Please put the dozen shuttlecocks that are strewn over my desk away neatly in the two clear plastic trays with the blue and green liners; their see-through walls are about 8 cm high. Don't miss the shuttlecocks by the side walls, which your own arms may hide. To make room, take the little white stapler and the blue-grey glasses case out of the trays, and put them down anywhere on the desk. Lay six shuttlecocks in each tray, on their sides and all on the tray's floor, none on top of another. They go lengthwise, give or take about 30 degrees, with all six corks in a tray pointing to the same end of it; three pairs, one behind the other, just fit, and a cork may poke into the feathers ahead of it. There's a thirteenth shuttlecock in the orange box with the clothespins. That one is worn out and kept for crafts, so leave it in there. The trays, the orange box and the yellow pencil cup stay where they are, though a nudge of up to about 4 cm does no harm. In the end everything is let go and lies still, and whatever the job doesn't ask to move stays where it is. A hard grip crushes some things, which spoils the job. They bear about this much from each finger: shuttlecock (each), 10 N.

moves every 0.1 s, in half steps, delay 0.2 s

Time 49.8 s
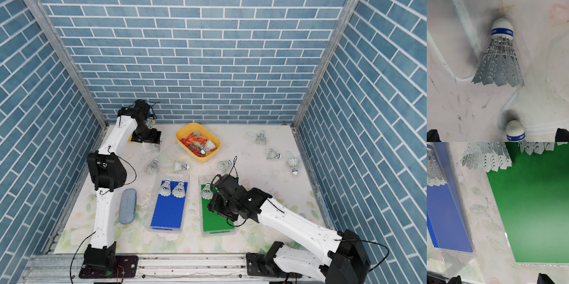C550 R503691321457586526584549477058 L422698410504597523599499488085

R498486508509502505500 L497488503
R498490506507500504500 L495488503
R499494502 L495488503
L496492499
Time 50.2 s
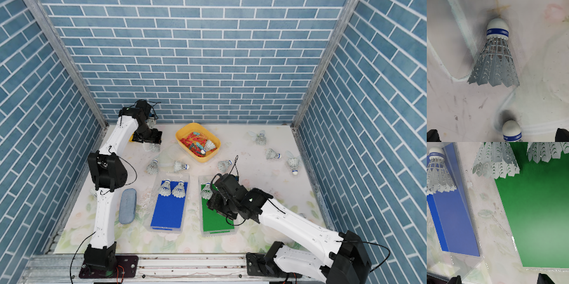C550 R502689323455584530582552477058 L423698411504597523599499488085

L496494499
L499494498
L499496498
L499496498
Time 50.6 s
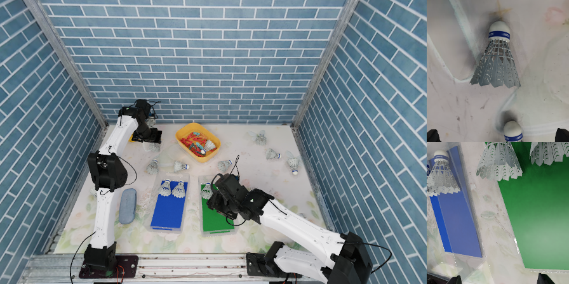C550 R502689323454583531582553477058 L423697411503597524599500488085

L499496498
L499496498
L499496498
L501496498
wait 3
L499504498
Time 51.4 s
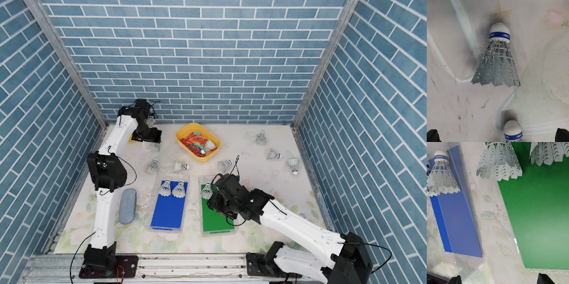C550 R502689323454583531582553477058 L423696411503597524599500488085

R502482501501500498527 L496518505498502499500
R502464501501500496527 L496530513500506500500
R522446532501500490514 L497556524501512498500
R539434564504502487500 L500584534501518498500
R567458597502502480500 L500596535501516498500
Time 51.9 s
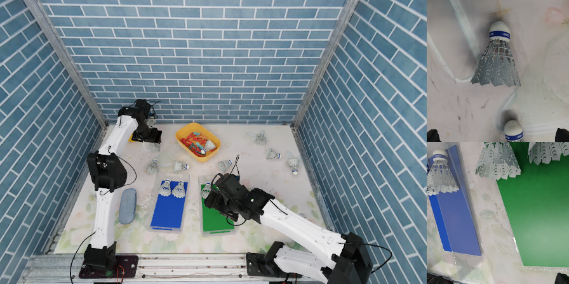C550 R502688323455584530582552477084 L423697411503597524599500487085

R582490608499498475500 L502604534501510498500
R586508609496494472500 L503600526497506497495
R582506610498490472500 L504590522497504497495
R578496615499488475500 L504568520499504498495
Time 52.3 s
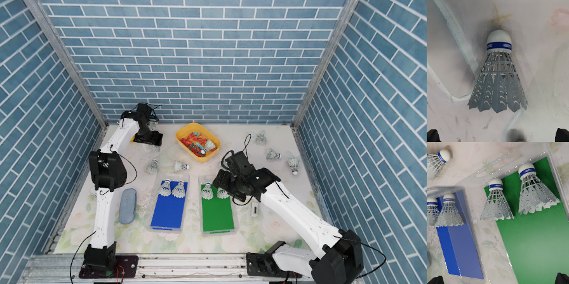C550 R513680341465586536585546474085 L423705414504597525598501481084

R579494620502488473500 L502554513497502497495
R581496620502490473500 L503546509497502497495
R583500619500492471500 L503546505495502496495
R587502620501494469500 L503546505495502496495
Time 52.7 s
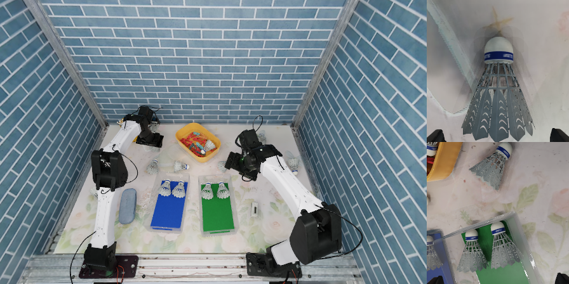C550 R526680361476590537590535474085 L423709416504596526598502480076

R590502623502496467500 L503548503493502496495
R593504622500498466500 L502544501492502498495
R595504620499498468500 L500528500494500498495
R595508614497500470500 L499504502500500500495
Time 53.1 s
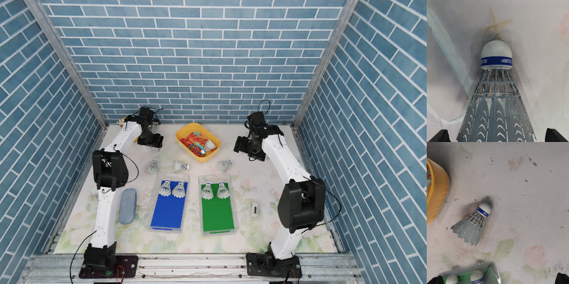C550 R539679383488591539594523476085 L423713416505597525598501479069

R593510607494500471500 L498486506504500499495
R580514587493500475500 L500484506504500499495
R569516569492500479500 L501484504
R571522563498502479500 L501484504
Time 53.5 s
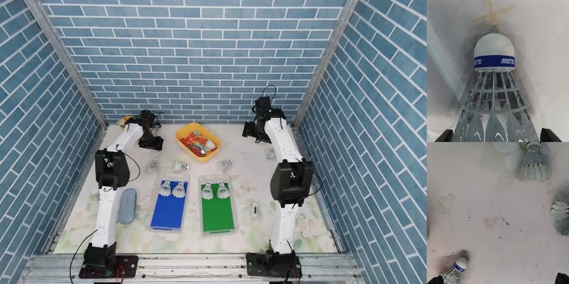C550 R552678405501590543597511477085 L423717416505597522598500479062

R576522575506504479500 L501484504
R567562562500504479500 L501474502
R555598548491504481500 L502464499
R534608525484504485500 L502442492
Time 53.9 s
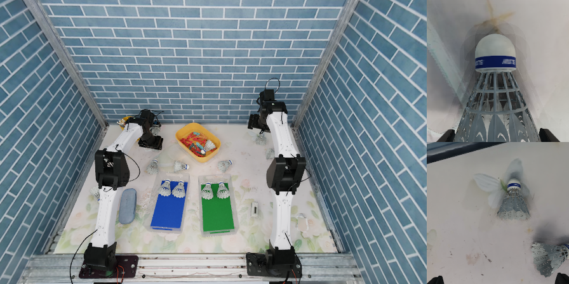C550 R561678418509587548597502477085 L423716417505597524598500479060

R520596516484502489500 L502426488500500500500
R516562509490502493500 L499398481507498498500
R513532506497502497500 L498380472509498497500
R511520505 L503358455510494488500
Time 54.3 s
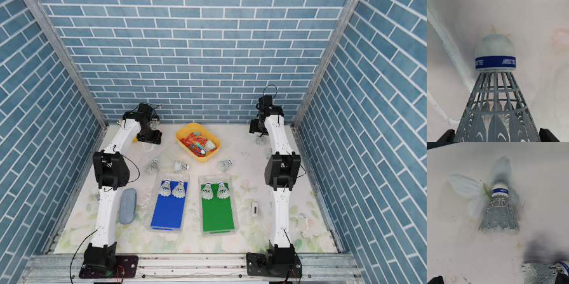C550 R565691421516590542597494476085 L424705419506596529598500479060

R509520505 L512336447514490481500
R509510505 L525374416494486477500
R509506505 L540424387473482477500
R510506503 L544476382466484480500
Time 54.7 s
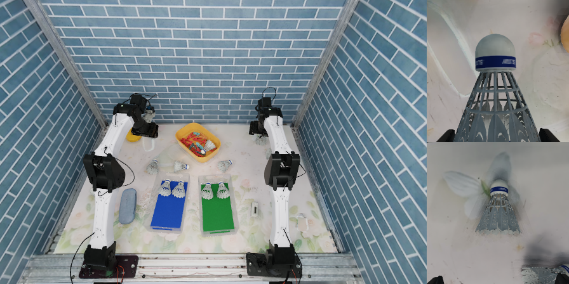C550 R566694422516590541597493477085 L424685414510593535598496481060

R508506502 L542506387468486482500
R508508502 L550508383479486481500
R506506502 L554490389492484477500
R504506501 L562480383500480473500
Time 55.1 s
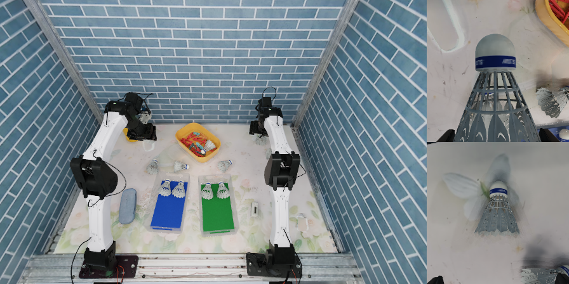C550 R566694422516590541597493476085 L428680397516596523598486490060

R501506502 L570478383503476468500
L575488376502474465500
L576498370497474461500
L578500367495472461500
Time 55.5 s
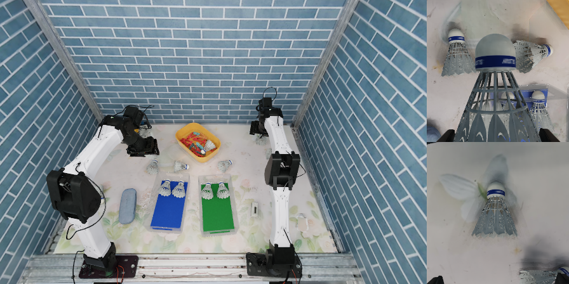C550 R567694422517590541597493476085 L435678378524595520597476498060

L576500366493472460500
L576502364492474464500
L574504364489474466500
L566528378488474469500
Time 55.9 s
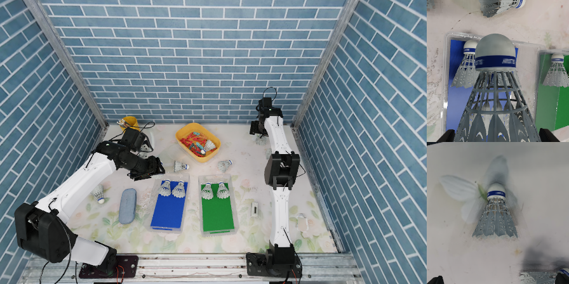C550 R567694422517589541597493476085 L447679350539590521591459509060

L556552391486474471500
L535568439487476480500
L521570479492478485500
L514542510499484489500
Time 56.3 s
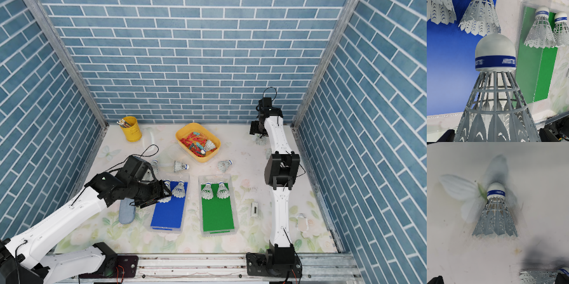C550 R567694422517590541597493476085 L456683328550584520583447518060

L510520516502490492500
L508504515504494495500
L506504508
L503508503
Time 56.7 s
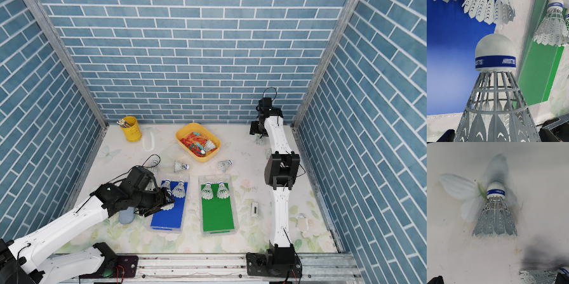C550 R567694422517590541597493476085 L458689326552583521579444524060

L502510501
L500510500
L498510499
L496508499
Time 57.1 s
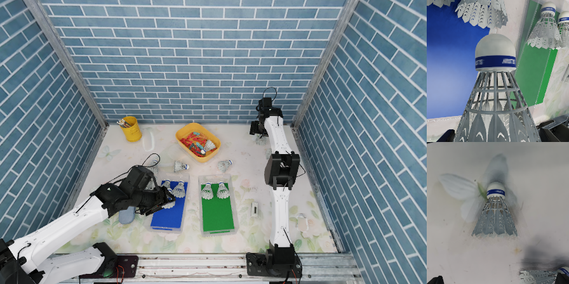C550 R567694422517590541597493476085 L459689327554581522578442525060

L498506499
L498504499
hold
hold
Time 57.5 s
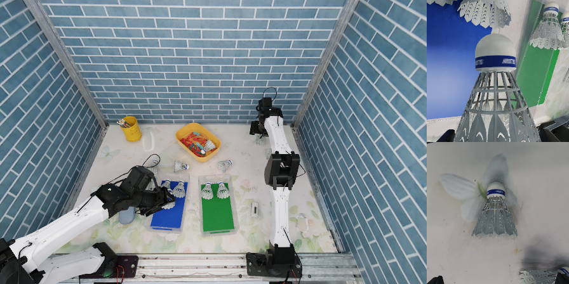C550 R567694422517590541597493476085 L459690327553582522578443525060

hold
R504514507 L501520504
R508530515500502500500 L504540507
R513560527500504500500 L508574515
R516584536500506500500 L514590523502498499500
R515588534 L518584530507498496500
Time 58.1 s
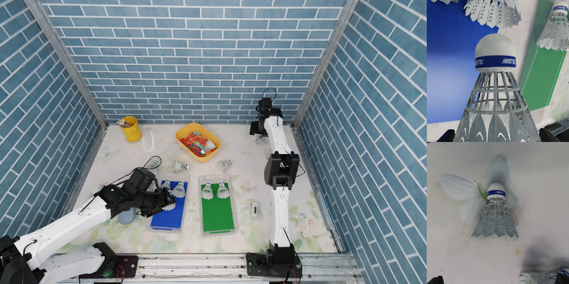C550 R567696423517590540597493476085 L459695327552583520579444526060

R512580531 L523564536511500493500
R508554523504504499495 L526528545513500491500
R507540519504504499495 L527506550513500491500
R507528512504504499495 L520494539512500493500
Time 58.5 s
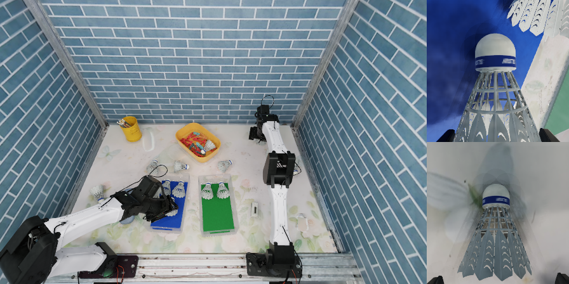C550 R569710426517591538596492475084 L459711328550585518580447529060

R505520506502502501495 L512488529510500495500
R506514502502502501495 L509484519508502494500
R506506502502502501495 L507484517507502496500
R504506501500502500495 L506486514505502497500
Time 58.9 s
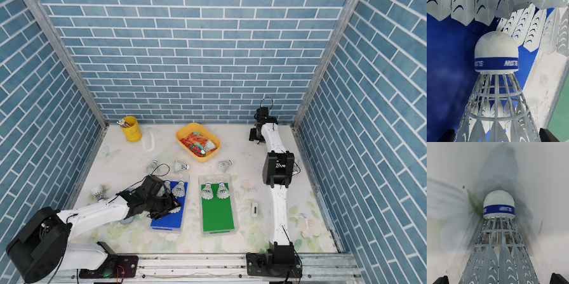C550 R569714428518590539596492475076 L461713332551583520579445528060

R504500501502502501495 L505488510
R502500501502502501495 L505488510
R502502501500502500495 L504490507
R500496500500502500495 L501496504502500499509
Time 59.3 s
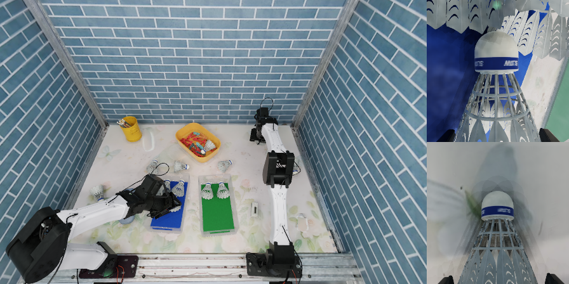C550 R569715428518590539596492474069 L462712333552583522578444527060

R499492502502502501495 L498500499501500498509
R500494500500502500495 L497488497500500500505
R500496500500500500495 L497474495
R500496500 L498444493
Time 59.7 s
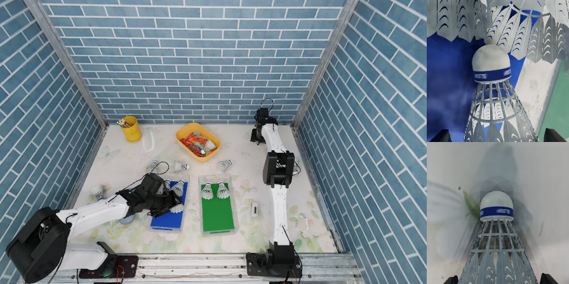C550 R569715428518590539596492474062 L462712334552582523578443526069

L498418493
R499480498 L495392490498500501495
R494462498502500499509 L489384482490498505495
R493424496509500498500 L474380475481496513495
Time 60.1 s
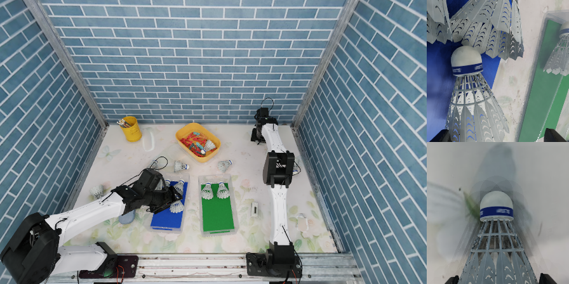C550 R569714428518590539596493473061 L463701336554580525577441524068

R491402487511500499500 L459382471475494520495
R491350483518498501500 L402430471470492524495
R489298482530498505500 L354484471464490531495
R465304450519494512500 L320532467458490535495
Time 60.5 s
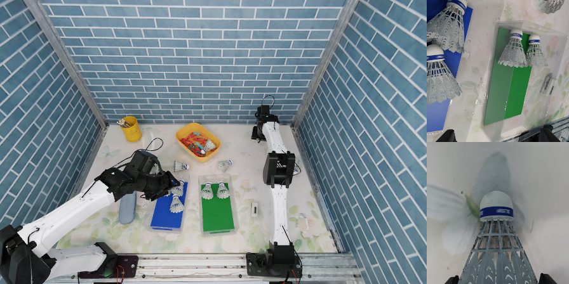C550 R570708428518589541596493473061 L462676339554580528576440524060

R439332417504492520500 L324534460457498533495
R419394388482490524500 L338522464462504528495
R409448372467490526500 L345516468463506525495
R398480367469488526500 L347512469466506523500
